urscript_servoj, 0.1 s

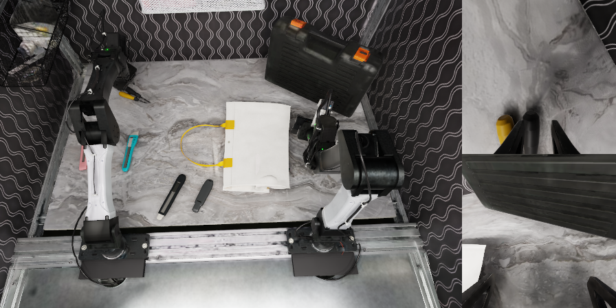R joints -2 96 23 48 5 12, 393 -329 65, 90 -10 -43, -18 -97 -16, 95. L joints 1 155 147 -56 -14 -55, 610 357 47, 41 25 -88, 81 -54 22, 30. Camera -163 -41 885, 47 -1 -88, -3 -100 -1
servoj([-0.0400, 1.6770, 0.4027, 0.8338, 0.0790, 0.2051]) # right
rq_move(0) # right
servoj([0.0237, 2.6995, 2.5616, -0.9826, -0.2384, -0.9527]) # left
rq_move(174) # left

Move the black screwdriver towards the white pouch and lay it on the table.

servoj([0.0206, 2.6941, 2.5526, -0.9728, -0.2354, -0.9563]) # left
rq_move(178) # left
